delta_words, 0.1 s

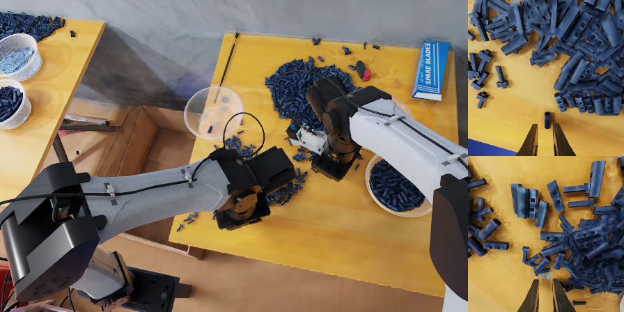R 140 702 257, 1 100 -2, 59 1 81, 16. L -57 698 154, -2 100 -1, 96 2 27, 17. Camera 720, -10 92 39, 99 11 0

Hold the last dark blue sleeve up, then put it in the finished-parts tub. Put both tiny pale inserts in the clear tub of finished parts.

R left 1 down 4 near 1 tipaway 0 close 1 L right 3 down 6 away 1 tipaway 0 open 1
